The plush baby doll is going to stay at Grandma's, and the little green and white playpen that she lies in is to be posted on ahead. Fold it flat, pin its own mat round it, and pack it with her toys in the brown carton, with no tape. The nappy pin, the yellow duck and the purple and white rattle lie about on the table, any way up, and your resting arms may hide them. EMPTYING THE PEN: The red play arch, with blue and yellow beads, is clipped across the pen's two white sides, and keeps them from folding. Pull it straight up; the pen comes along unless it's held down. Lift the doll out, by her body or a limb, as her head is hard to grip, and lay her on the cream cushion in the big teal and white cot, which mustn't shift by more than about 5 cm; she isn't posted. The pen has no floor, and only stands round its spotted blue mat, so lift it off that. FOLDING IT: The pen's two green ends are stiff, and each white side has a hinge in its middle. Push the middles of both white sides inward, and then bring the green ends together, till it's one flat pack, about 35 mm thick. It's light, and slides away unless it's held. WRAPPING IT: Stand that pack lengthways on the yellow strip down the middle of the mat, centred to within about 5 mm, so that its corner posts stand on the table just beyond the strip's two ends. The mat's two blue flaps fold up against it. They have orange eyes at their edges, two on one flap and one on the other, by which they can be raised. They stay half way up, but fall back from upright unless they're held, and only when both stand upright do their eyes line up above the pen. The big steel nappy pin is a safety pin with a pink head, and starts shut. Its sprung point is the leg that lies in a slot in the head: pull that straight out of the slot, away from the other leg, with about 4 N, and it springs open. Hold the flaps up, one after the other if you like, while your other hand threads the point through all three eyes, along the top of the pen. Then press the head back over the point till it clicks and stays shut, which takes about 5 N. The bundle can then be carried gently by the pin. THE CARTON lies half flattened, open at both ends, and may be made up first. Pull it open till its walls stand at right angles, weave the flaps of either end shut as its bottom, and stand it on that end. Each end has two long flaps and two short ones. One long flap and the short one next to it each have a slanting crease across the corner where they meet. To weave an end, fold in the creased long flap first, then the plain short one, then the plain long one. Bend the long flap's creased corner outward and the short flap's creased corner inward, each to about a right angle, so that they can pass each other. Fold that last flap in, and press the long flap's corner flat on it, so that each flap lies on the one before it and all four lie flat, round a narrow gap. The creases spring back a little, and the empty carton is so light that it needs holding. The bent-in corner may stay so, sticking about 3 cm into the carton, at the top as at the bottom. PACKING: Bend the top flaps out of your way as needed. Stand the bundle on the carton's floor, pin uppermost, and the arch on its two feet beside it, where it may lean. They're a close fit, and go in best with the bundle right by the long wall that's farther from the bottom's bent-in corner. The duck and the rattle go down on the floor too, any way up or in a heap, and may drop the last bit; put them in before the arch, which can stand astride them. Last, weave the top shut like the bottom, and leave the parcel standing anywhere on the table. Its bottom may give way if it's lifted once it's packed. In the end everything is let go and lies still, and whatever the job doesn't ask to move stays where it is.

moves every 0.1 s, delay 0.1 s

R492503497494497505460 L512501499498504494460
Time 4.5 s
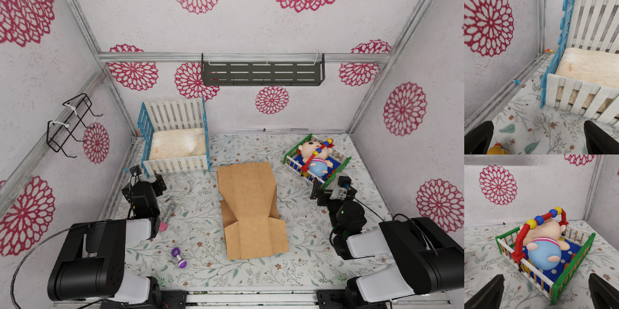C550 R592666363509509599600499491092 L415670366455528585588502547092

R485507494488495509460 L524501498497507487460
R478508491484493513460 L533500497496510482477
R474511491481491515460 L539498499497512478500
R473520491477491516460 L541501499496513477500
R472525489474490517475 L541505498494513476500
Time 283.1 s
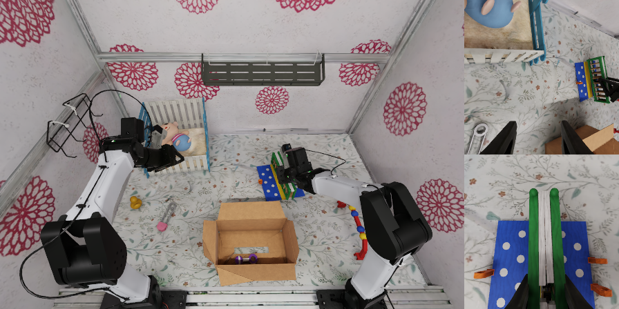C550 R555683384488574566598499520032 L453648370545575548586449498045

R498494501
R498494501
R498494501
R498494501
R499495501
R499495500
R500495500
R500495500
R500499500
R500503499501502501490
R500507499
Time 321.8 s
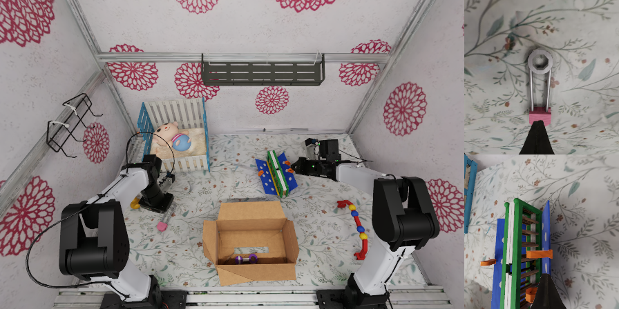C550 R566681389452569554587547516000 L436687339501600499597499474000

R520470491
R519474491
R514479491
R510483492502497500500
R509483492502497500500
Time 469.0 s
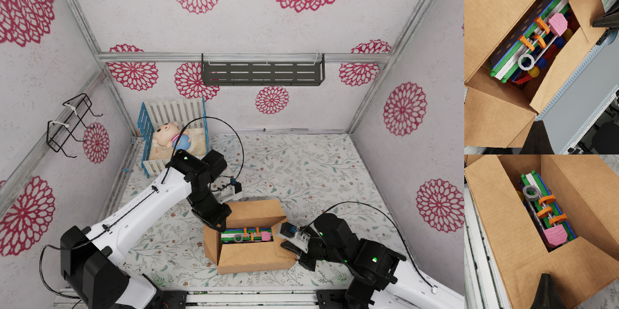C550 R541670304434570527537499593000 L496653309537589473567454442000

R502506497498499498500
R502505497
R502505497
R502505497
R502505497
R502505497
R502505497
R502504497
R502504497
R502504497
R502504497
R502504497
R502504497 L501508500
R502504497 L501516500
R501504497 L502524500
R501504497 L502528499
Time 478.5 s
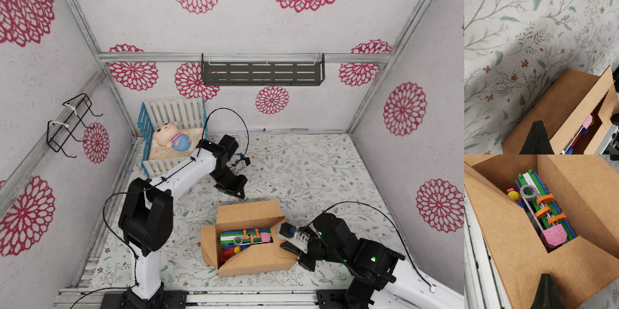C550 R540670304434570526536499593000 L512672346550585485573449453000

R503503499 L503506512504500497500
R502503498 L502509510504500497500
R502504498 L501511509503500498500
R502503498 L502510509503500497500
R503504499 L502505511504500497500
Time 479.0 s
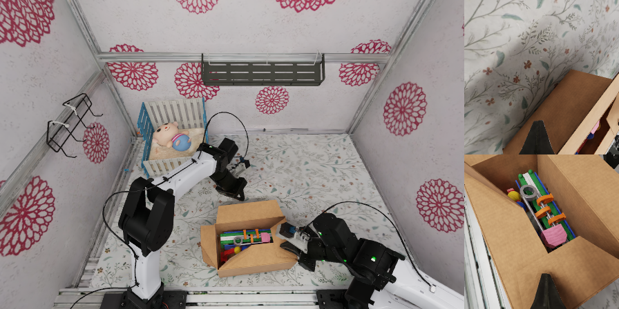C550 R540670304434570526536499593000 L512675346550585486572449453000

R503503499 L502503511503500497500
R502503499 L502500511503500497500
R502503498 L502499511503500497500
R502503498 L502500510503500498500
R503503499 L502500510503500498500
R503503499 L502500510503500498500
R502503499 L501500511503499498500
R502503498 L501500511503499498500
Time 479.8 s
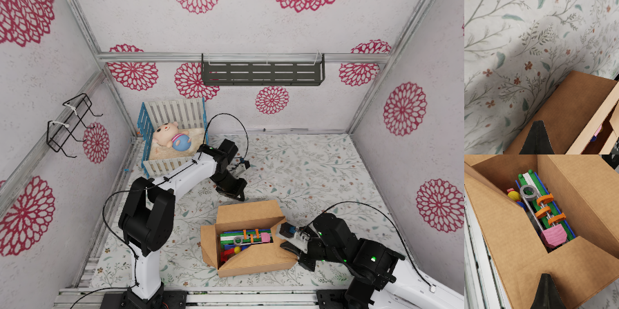C550 R540670304434570526536499593000 L512676346551585486572449453000

R502503498 L502500509503500498500
R503503499 L501500508
R503503499 L501500507
R502503499 L501500507
R502503498 L501500507
R502503498 L501500507
R503503499 L501500507
R503503499 L501500506
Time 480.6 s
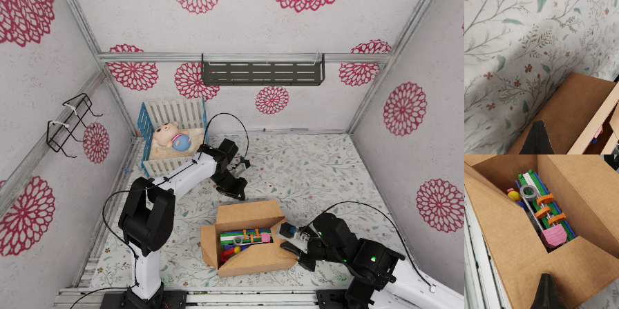C550 R540670304434570526536499593000 L513676347551585488572449452000

R503503499 L501501505
R502503498 L500501505
R502503498 L500501504
R502503498 L499501504
R503503499 L499501503
R503503499 L499501503
R502503499 L499501503
R502503498 L499501503
R502503498 L500501499
R503503499 L501501493
R503503499 L501501488
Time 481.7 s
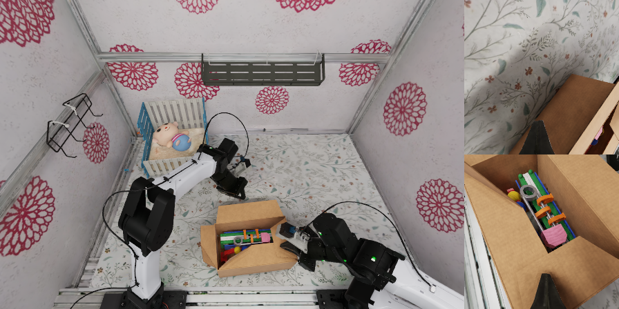C550 R540670304434570526536499593000 L513676348552585489571450451000

R502503499 L501500483
R502503498 L502495483
R502503498 L505489483
R503503499 L505480484502499498500
R503503499 L504474483
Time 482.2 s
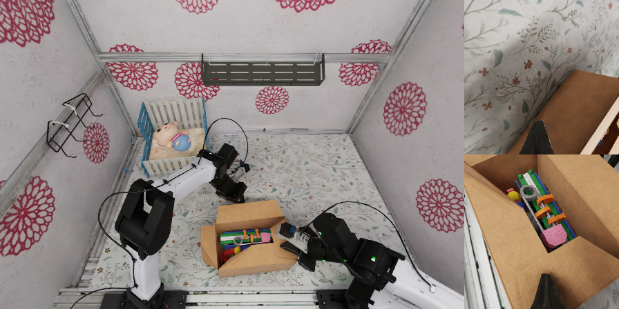C550 R540670304434570526536499593000 L512678344552585488571449451000

R502503499 L503471479
R502503498 L502470475
R502503499 L502470471
R503503499 L502470469497500502500
R503503499 L502473466497500502500
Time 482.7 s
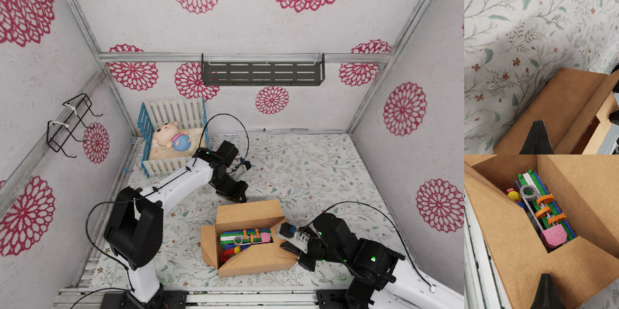C550 R540670304434570526536499593000 L514669340554584491570449450000

R502503499 L501476466497500502500
R502503499 L499481466498499502500
R502503498 L498487465498499502500
R503503499 L497495463498498503500
R503503499 L498500465498498503500
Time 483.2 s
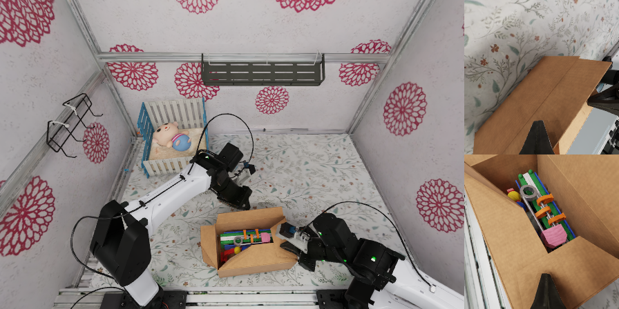C550 R540670304434570526536499593000 L516662331555583489569448449000

R503503499 L499505468499498503500
R502503498 L499509472500497502500
R502503498 L499512476500497502500
R503503499 L499513480
R503503499 L499510487
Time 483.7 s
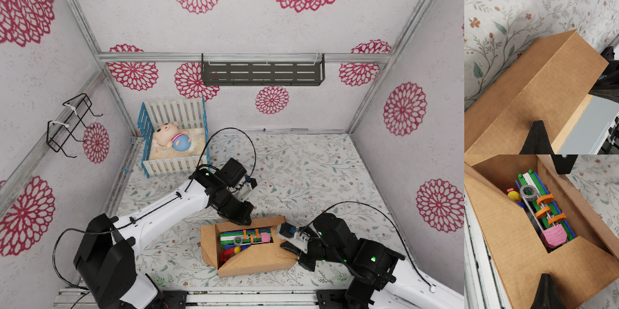C550 R540670304434570526536499593000 L516665319554584488570448450000

R503503499 L499510490
R502503498 L499510491
R502503498 L499510492
R502503499 L499507493
R503503499 L498507494
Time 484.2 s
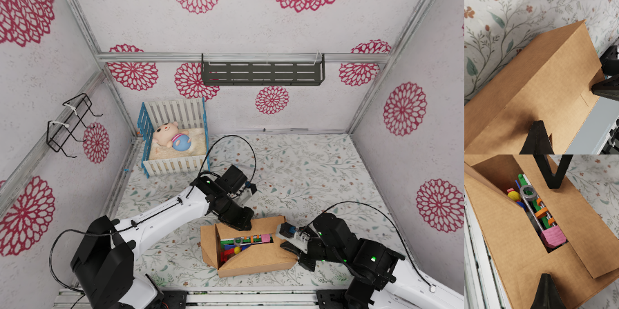C550 R540670304434570526536499593000 L517669317554584488570448452000

R503503499 L498508494
R503504499 L498510493
R502503498 L498509493
R502503498 L497507493
R502503499 L497504494
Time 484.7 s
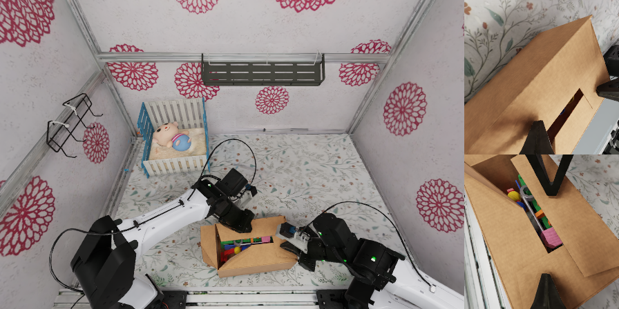C550 R540670304434570526536499593000 L517671316554583488570448451000

R503503499 L496504495
R503503499 L496504495
R502503499 L496504495
R502503498 L496504495
R502503498 L496503495
R503503499 L496503495
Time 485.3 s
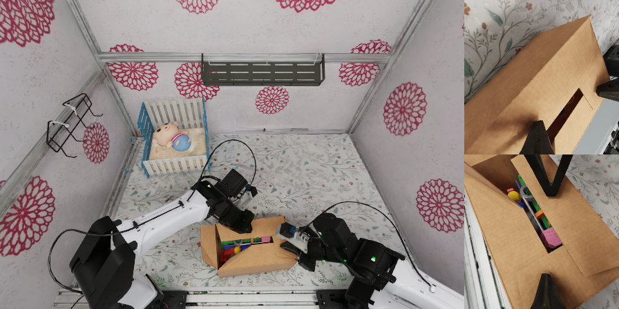C550 R540670304434570526536499593000 L517671316555583489570448451000

R503503499 L496503496
R503503499 L496503497
R502503498 L496503497
R502503498 L496503497
R503503499 L496503497
R503503499 L496503498
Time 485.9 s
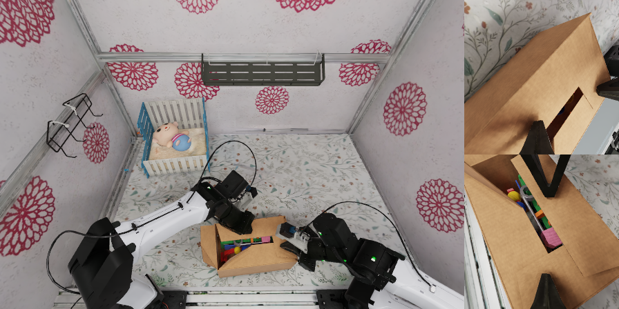C550 R540670304434570526536499593000 L517671315554584490570448451000

R503503499 L497503498
R502503498 L497503498
R502503498 L497503498
R502503499 L497503498
R503503499 L497503498
R503503499 L497503498
R503503499 L497503498
R502504498 L498502498
R502503498 L498502498
R503503499 L498502499
R503503499 L498502499
R502497500 L498502499
R502490501 L499502499
R502486505 L499502499
R500482508 L498502499
R497482517 L498502499
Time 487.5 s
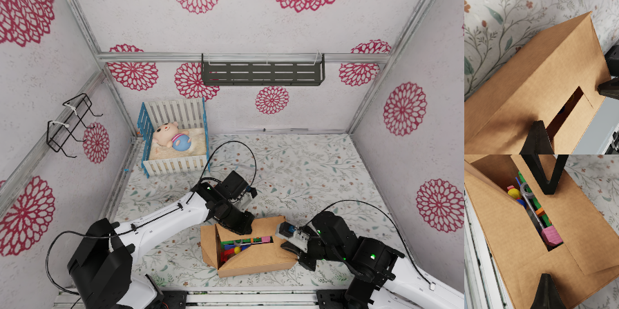C550 R541670304436573523536501593000 L517671315554584490571449451000

R494482525503501502500 L498502499
R492482532505501504500 L498502499
R490481534506500504500 L498502499
R490484531508499505500 L499502499
R490486527508499505500 L499502499
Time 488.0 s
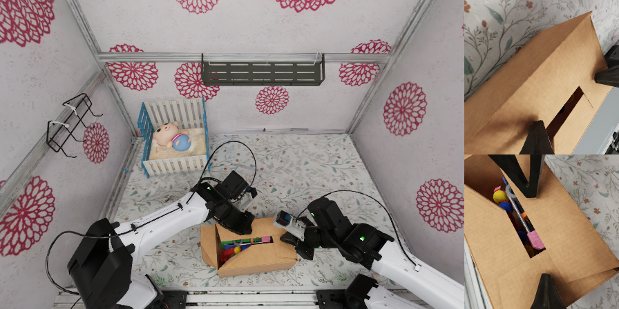C550 R541670310438576520537506593000 L517671315554584490571449451000

R492491522509499505500 L499502499
R494496517507500503500 L499502499
R495499517508501503500 L497491499
R495502518508502502500 L495480499
R497501519508503501500 L491470499501501500500
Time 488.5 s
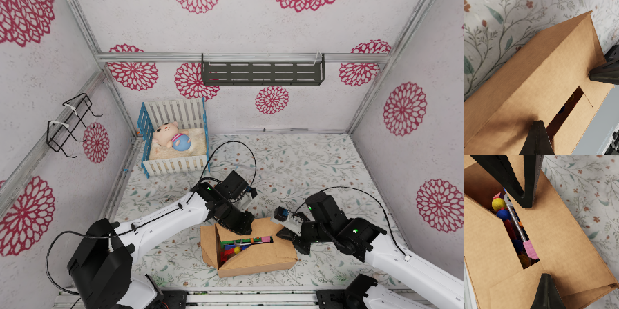C550 R539670312435574518533507594000 L517671315554584490571449451000

R499501518507503500500 L490462501504501499500
R502502515506504499500 L487456505512504494500
R503502513506504498500 L481455508518506491500
R504502512505504498500 L473460509524508490500
R504502512505504498500 L468467508526510490500
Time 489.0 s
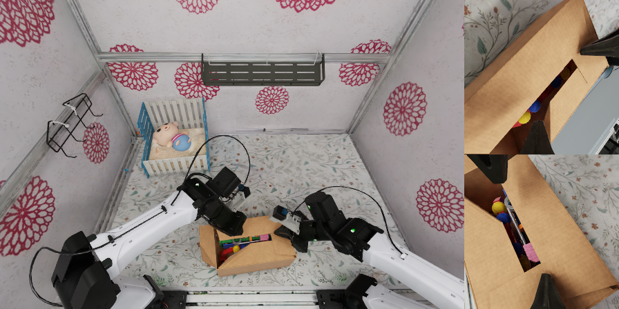C550 R537670314432571519532505595000 L508663312550586491572453449000

R504502512505504498500 L465472507528511491500
R504502512505504498500 L466473508529512491500
R504502512505505497500 L467474508530513492500
R504502512504505497500 L468475507530513492500
R504502512504505497500 L470481504529514492500
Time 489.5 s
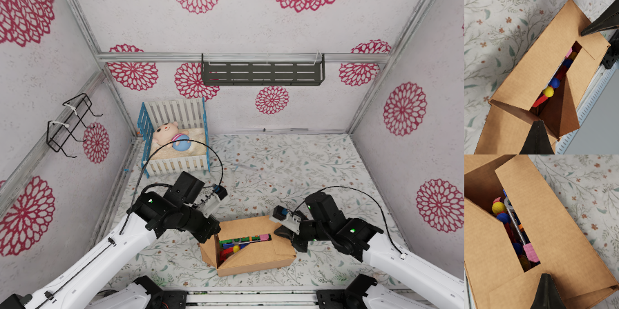C550 R537670314432571519532505595000 L491656311555583511564466432000

R504501512504505497500 L471485500528514492500
R504501512504505497500 L474488497527515492500
R504502512504505497500 L475490495527516492500
R504502512504505497500 L477491494527516492500
R504502512504505497500 L478492493527517492500
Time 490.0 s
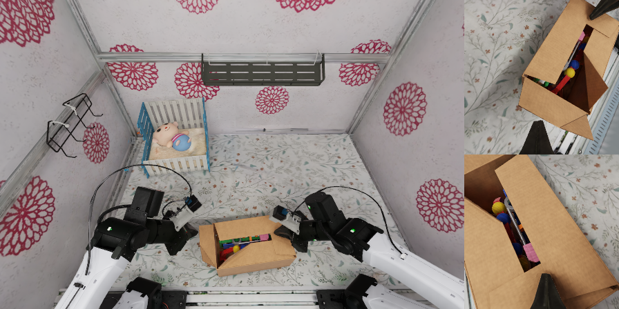C550 R537670314432571519532505595000 L474657309559576527559483421000

R504502512504505497500 L490492495524516493500
R504502512504505497500 L501494497520516493500
R504502512504505497500 L511496500516515494500
R504502512504505497500 L513496505514510495500
R504502512504505497500 L512497509513506496500
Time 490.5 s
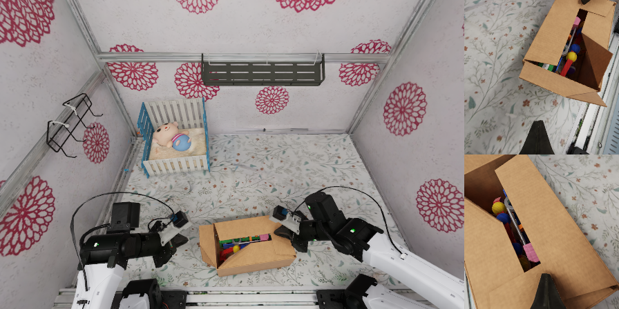C550 R537670314432571519532505595000 L469662305564571530550492414000

R504502512504505497500 L512496513513504496500
R504502512504505497500 L511496515512502496500
R504502512504505497500 L509494517511501496500
R504502512504505497500 L507493517512500496500
R504502512504505497500 L505489517512500497500
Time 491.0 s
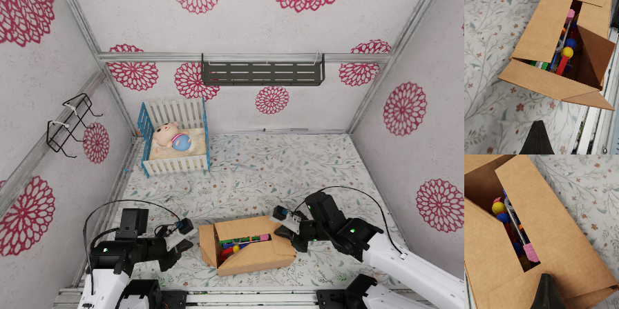C550 R537670314432571519532505595000 L472667303566569528545493411000

R504502512504505497500 L506489516511500497500
R504502512504505497500 L506489516511500497500
R504501512504505497500 L507491516510500497500
R504502512504505497500 L506491516511500497500
R504502512504505497500 L505487516511500497500
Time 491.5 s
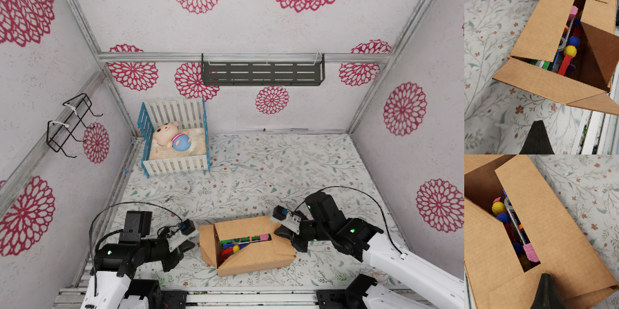C550 R537670314432571519532505595000 L473670304566569529546493411000

R504502512504505497500 L504485516511500497500
R504501512504505497500 L504483515511500497500
R504502512504505497500 L504483514510501497500
R504502512504505497500 L504483514510501497500
R504502512504505497500 L504483514510501497500
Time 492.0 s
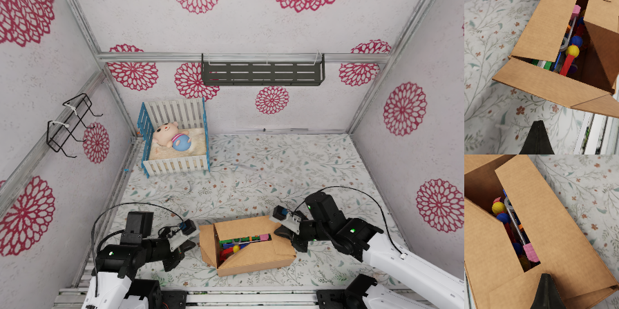C550 R537670314432571519532505595000 L473671304566569530547494412000

R504502512504505497500 L504483514510501497500
R504502512504505497500 L504483514510501497500
R504502512504505497500 L504483514510501497500
R504502512504505497500 L504484514510501497500
R504502512504505497500 L504484512509501497500
R504502512504505497500 L504486510508501497500
R504502512504505497500 L504487508507501497500
R504502512504505497500 L504487507506501497500
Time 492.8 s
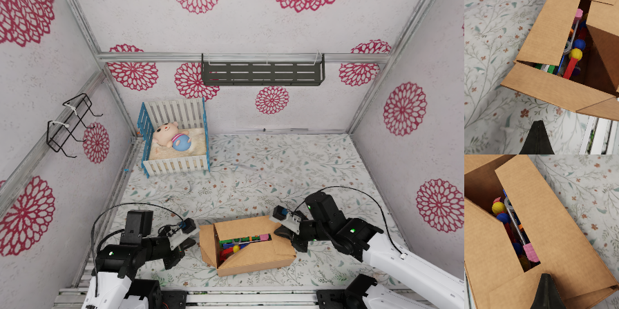C550 R537670314432571519532505595000 L473670306566568532547497412000

R504502512504505497500 L504488506506501497500
R504501512504505497500 L504488506505501498500
R504502512504505497500 L504488506505502498500
R504502512504505497500 L503489506505501498500
R504502512504505497500 L503489506505501498500
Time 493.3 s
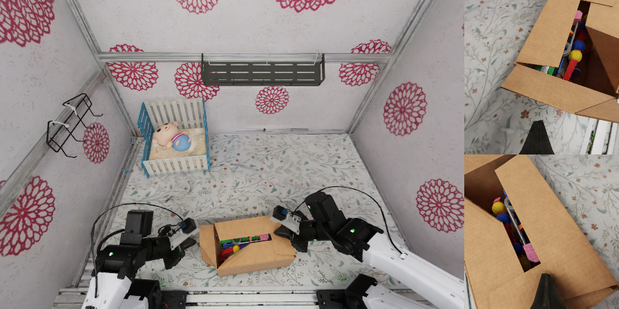C550 R537670314432571519532505595000 L473669306567567533546497411000

R504502512504505497500 L503489506505501498500
R504502512504505497500 L503489506505501498500
R504502512504505497500 L503488506505501498500
R504502512504505497500 L503489506505501498500
R504502512504505497500 L502489506505501498500
R504502511504505497500 L502490506505501498500
R504501512504505497500 L502490505505501498500
R504502512504505497500 L503490505505501498500
R504502512504505497500 L503490505504501498500
R504502512504505497500 L502490505504501498500
R504502512504505497500 L502490505504501498500
R504501512504505497500 L502490505504501498500
R504502512504505497500 L506490505504501498500
R504502512504505497500 L510491506504500498500
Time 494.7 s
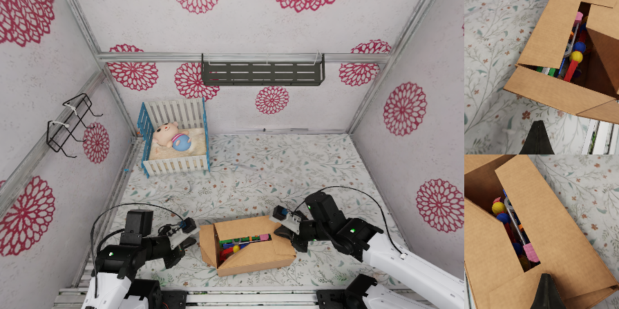C550 R537670314432571519532505595000 L474669307567567533546498411000

R504502512504505497500 L512491507504499498500
R504502512504505497500 L511492509504497499500
R504502512504505497500 L509495510503496499500
R504502512504505497500 L509497510503495499500
R504502512504505497500 L508493510503495499500
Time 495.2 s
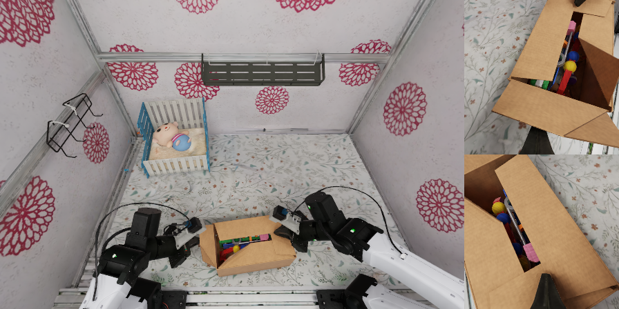C550 R537670314432571519532505595000 L478667307568565533544498410000

R504502512504505497500 L509489510503496499500
R504502512504505497500 L509485511503496499500
R504502511504505497500 L510482511503496499500
R504502512504505497500 L512479512504497499500
R504502512504505497500 L512479512505497499500
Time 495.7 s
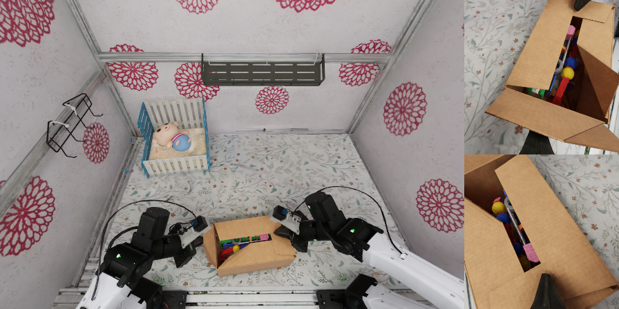C550 R537670314432571519532505595000 L482666307567566533546497411000

R504502512504505497500 L514483513505497498500
R504502512504505497500 L514486513505497498500
R504502512504505497500 L512487513505497497500
R504502512504505497500 L511487513505497497500
R504501512504505497500 L511487513505497497500
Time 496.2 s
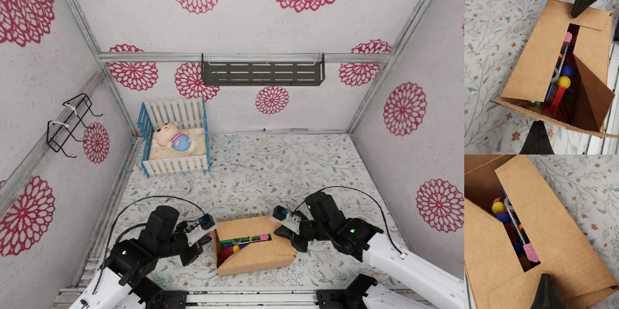C550 R537670314432571519532505595000 L486665307566568532546497411000

R504502512504505497500 L512487513506498497500
R504502511504505497500 L511487512506498497500
R504502512504505497500 L510487512506498497500
R504502512504505497500 L511487512506498497500
R504502512504505497500 L510487512506498497500
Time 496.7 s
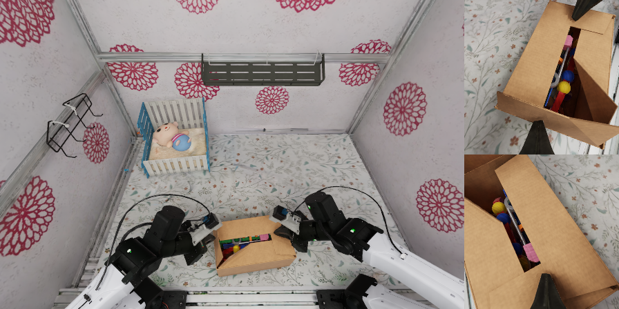C550 R537670314432571519532505595000 L488665308566568533547497412000

R504502511504505497500 L508487512506498496500
R504502512504505497500 L506486511506498496500
R504501512504505497500 L505486510506499496500
R504502512504505497500 L504488509505499497500
R504502512504505497500 L504488509505499497500
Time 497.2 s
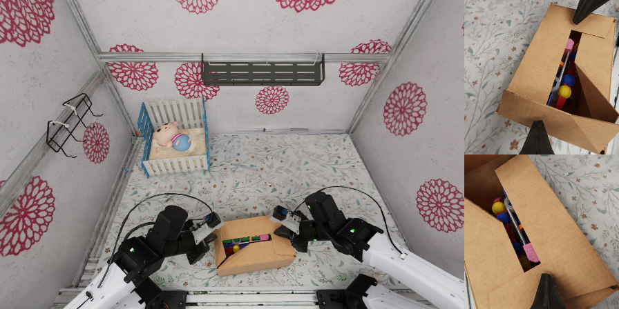C550 R537670314432571519532505595000 L490665309566567534547498412000

R504502511504505497500 L504488509505499497500
R504502512504505497500 L504488508505499497500
R505502512504505497500 L504488509505499497500
R505502511504505497500 L504488509505499497500
R504502512504505497500 L504488509505499497500
R504502512504505497500 L504488508505499497500
R504501512504505497500 L504488509505499497500
R504502512504505497500 L503489508504499498500
R504502512504505497500 L503490507504499498500
R504502511504505497500 L503490506504499498500
R504502512504505497500 L502491506504499498500
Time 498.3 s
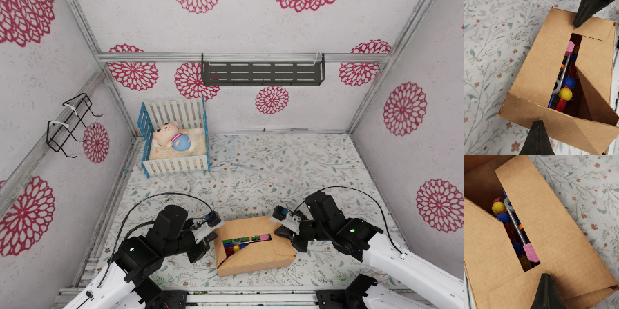C550 R537670314432571519532505595000 L490664309566566535548498412000

R504502512504505497500 L502492505503500498500
R504502512504505497500 L502492505503500498500
R505502511504505497500 L502492505503500498500
R504502511504505497500 L503492504503500498500
R504502512504505497500 L503492504503500498500
R504502512504505497500 L503492504503500498500
R504501512504505497500 L502492505503500498500
R504502512504505497500 L502492505503500498500
R505502511504505497500 L500486504503500498500
R504502511504505497500 L498481503503500498500
R504502511504505497500 L496476501503500498500
R504502512504505497500 L495476498503501498500
R505501512504505497500 L499479491503501496500
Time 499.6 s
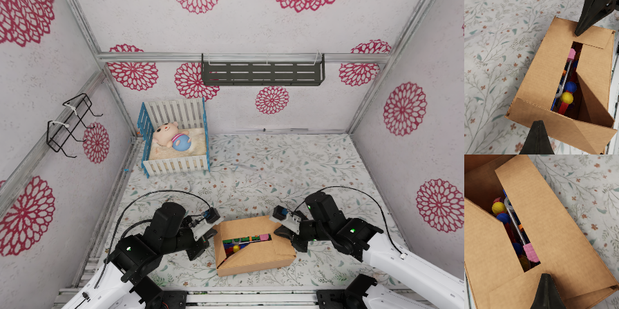C550 R537670314432571519532505595000 L490660311567565537549499413000

R505502512504505497500 L504481486503502495500
R504502511504505497500 L509481482504501493500
R504502511504505497500 L512482482504500492500
R504502511504505497500 L511488486503498493500
R505502512504505497500 L510493491502496494500
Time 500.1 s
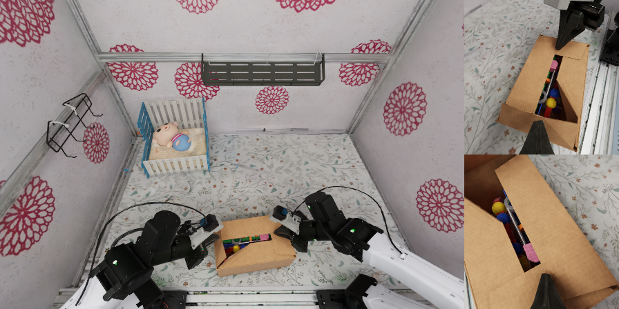C550 R537670314432571519532505595000 L493652303573557537544501410000

R505502512504505497500 L511499495502495496500
R504502512504505497500 L511501496502494496500
R504502511504505497500 L511500498503494496500
R504502511504505497500 L509498500503493495500
R504502512504505497500 L507497503503493495500
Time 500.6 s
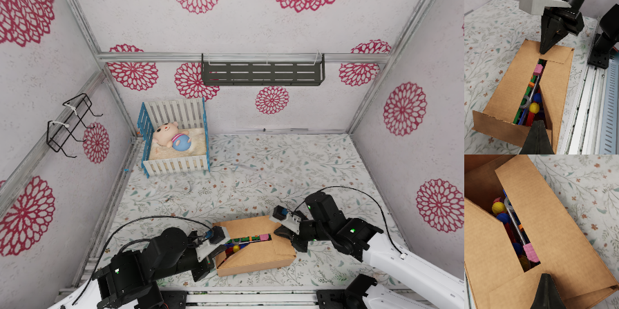C550 R537670314432571519532505595000 L498653297576555535543499409000

R505502512504505497500 L505496505503494496500
R505502512504505497500 L504496505503495496500
R504502511504505497500 L505496503503496496500
R504502511504505497500 L507498500502497497500
R504502512504505497500 L507499500502497497500
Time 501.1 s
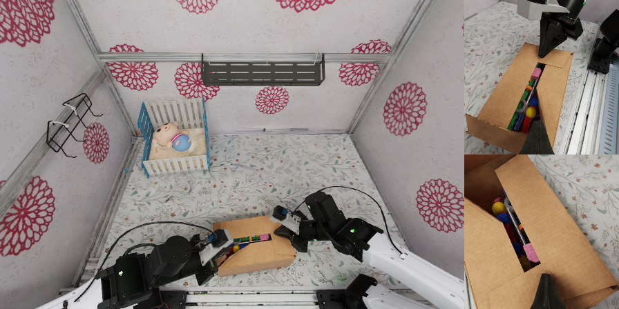C550 R537670314432571519532505595000 L500652296576553538545499411000

R505502512504505497500 L505499502502496497500
R505502511504505497500 L503500505502496498500
R504502511504505497500 L502500506502496498500
R504502511504505497500 L501499506502497498500
R504502511504505497500 L501500505502498499500
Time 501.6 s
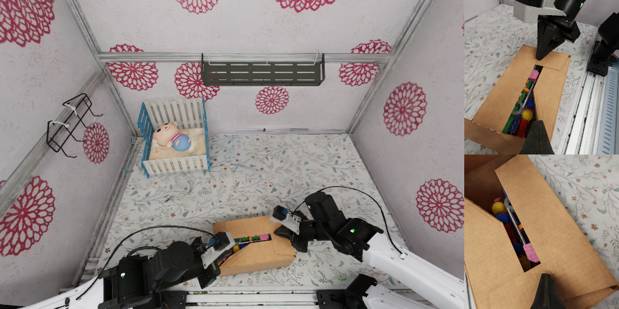C550 R537670314432571519532505595000 L502652295577551539546499411000

R505502512504505497500 L501500504
R505502512504505497500 L501500504
R504502511504505497500 L501500504
R504502511504505497500 L501499504
R504502511504505497500 L501499503
R505502512504505497500 L501500502
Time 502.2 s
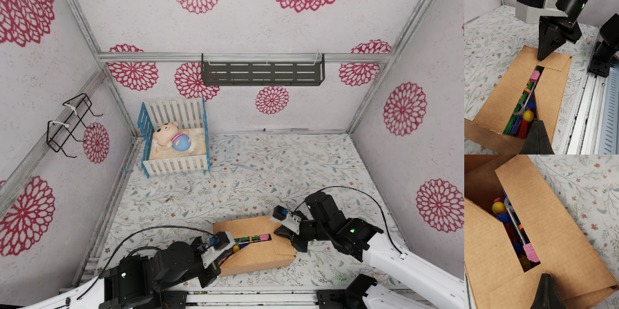C550 R537670314432571519532505595000 L502652295576550540547500412000

R505502512504505497500 L501500502
R505502511504505497500
R504502511504505497500
R504502511504505497500
R505502512504505497500 L501505501
R505502512504505497500 L502510502
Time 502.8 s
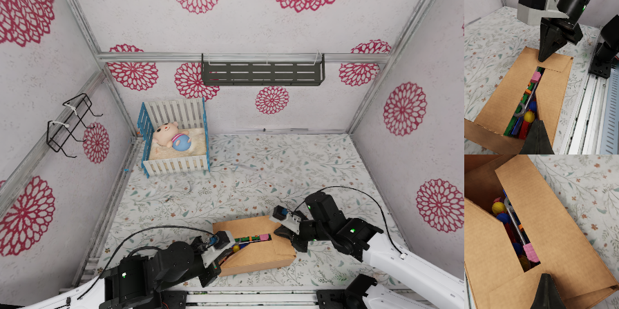C550 R537670314432571519532505595000 L502652296576550541547500412000

R504502511504505497500 L503513502
R504502511504505497500 L503513502
R505502512504505497500 L503509503
R505502512504505497500 L503508503
R504502511504505497500 L503505504
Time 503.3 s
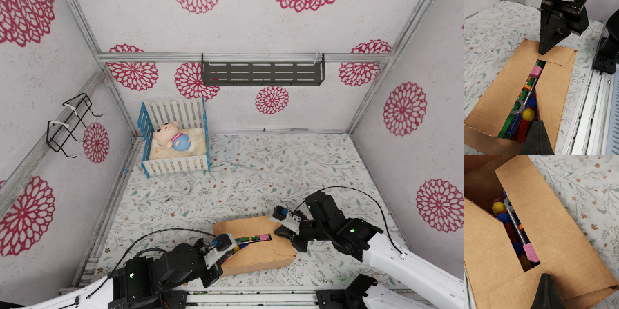C550 R537670314432571519532505595000 L502658296576551541547500412000

R505502511504505497500 L503505505
R505502511504505497500 L502506507
R504502511504505497500 L502508508
R504502512504505497500 L502509507
R505502512504505497500 L502510506
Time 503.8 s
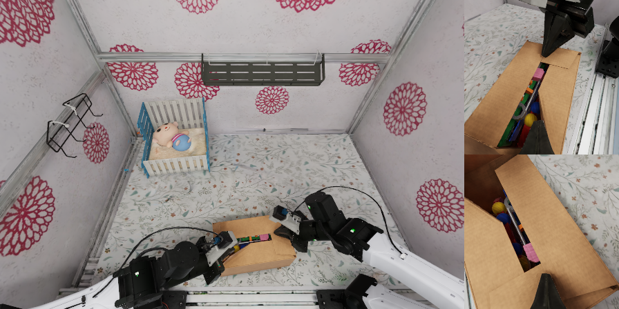C550 R537670314432571519532505595000 L504660299576549542548500412000

R504502511504505497500 L501510506
R505502511504505497500 L501510506
R505502512504505497500 L501509505
R505502511504505497500 L502508505
R504502511504505497500 L500508505
